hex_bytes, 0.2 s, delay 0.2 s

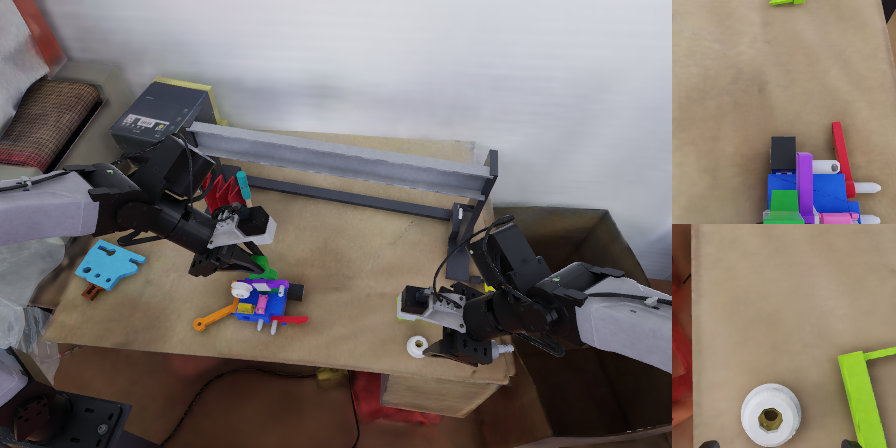R 148 622 235, -51 85 10, 15 -3 99, 53. L -123 565 328, 71 70 -8, -13 2 -99, 14. Camera 673, 0 81 58, 100 0 0

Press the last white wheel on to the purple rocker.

7EB7E382D81A7F37FF69B800800800800800800FFF
